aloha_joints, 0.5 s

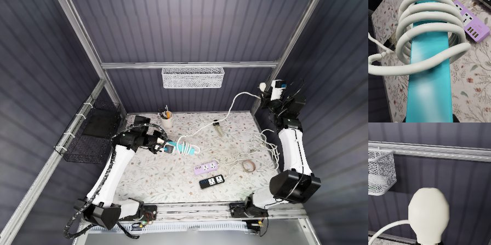R joints -19 90 93 -8 -30 -4, 485 -380 441, 98 19 -7, 20 -98 2, 10. L joints -16 77 86 -66 36 97, 269 124 300, 25 -69 -68, -73 32 -60, 30. Camera -86 49 912, 63 -1 -78, -2 -100 -1
[-0.287, 1.349, 1.505, -1.153, 0.629, 1.696, 0.32, -0.324, 1.575, 1.619, -0.133, -0.515, -0.070, 0.11]

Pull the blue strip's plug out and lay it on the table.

[-0.699, 1.347, 1.479, -1.208, -0.309, 1.404, 0.00, -0.218, 1.614, 1.851, -0.064, -0.506, 0.089, 0.00]
